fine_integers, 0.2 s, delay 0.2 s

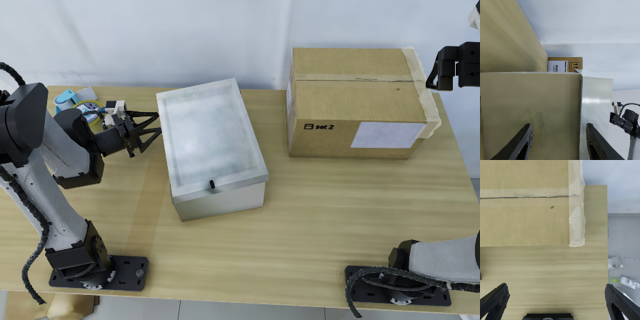R 276 -357 316, 46 -1 -89, -2 -100 0, 93. L 339 234 100, 57 -82 -10, 4 -9 99, 55. Camera -126 -10 710, 52 4 -86, 5 -100 -2
27632,-35650,31569,30507,-339,7420,9285,33931,23424,9955,16197,4915,4686,5478

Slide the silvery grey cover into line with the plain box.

27629,-35648,31559,30514,-366,7437,9290,31803,28049,12771,16206,5032,4655,8022
